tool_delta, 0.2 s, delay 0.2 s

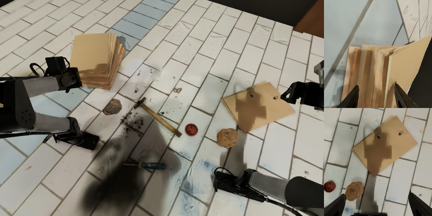R 456 415 253, 12 89 45, 96 0 -27, 92. L -450 653 535, -13 69 71, -12 -72 68, 51. Camera 721, 1 88 47, 100 -2 0

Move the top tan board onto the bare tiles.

R500500500 L498505502497500499499
